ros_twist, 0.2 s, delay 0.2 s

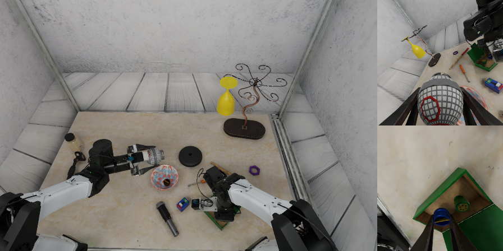R 168 -198 39, 1 0 -100, 100 -6 1, 28. L 313 62 212, 38 -91 -19, -83 -24 -50, 64. Camera -131 -80 895, 66 2 -75, 2 -100 -1

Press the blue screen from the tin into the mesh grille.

right_twist: {linear: {x: -0.008, y: 0.078, z: 0.163}, angular: {x: 0.61, y: 0.10, z: -0.19}}
right_gripper: {position: 0.021}
left_twist: {linear: {x: -0.160, y: -0.029, z: 0.115}, angular: {x: -0.34, y: -0.64, z: -0.11}}
left_gripper: {position: 0.054}
